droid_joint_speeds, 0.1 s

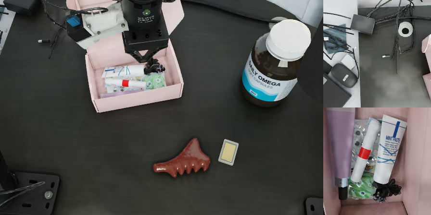R joints 58 132 127 -79 0 -50, 250 89 106, 5 9 -99, 95 30 8, 40. L joints 12 77 97 -84 6 11, 274 351 297, 46 -1 -89, 0 -100 1, 92. Camera -98 19 556, 46 4 -89, 9 -100 0

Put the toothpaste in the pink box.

[-0.10, -0.22, -0.15, -0.22, -0.01, -0.10, 0.56, 0.00, 0.00, 0.00, 0.00, 0.00, 0.00, 0.00]
